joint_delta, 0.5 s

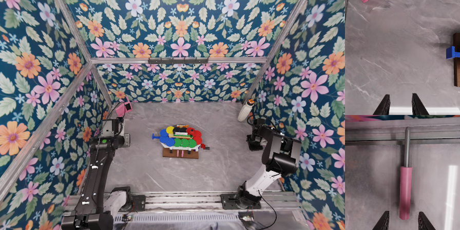R joints -23 102 63 -40 12 69, 303 -473 27, 6 -26 -96, -100 4 -7, 35. L joints 5 58 60 -56 3 3, 268 316 212, 57 1 -82, 1 -100 0, 28. Camera -119 62 883, 64 -1 -77, -1 -100 0

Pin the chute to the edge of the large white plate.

R499506483523499497499
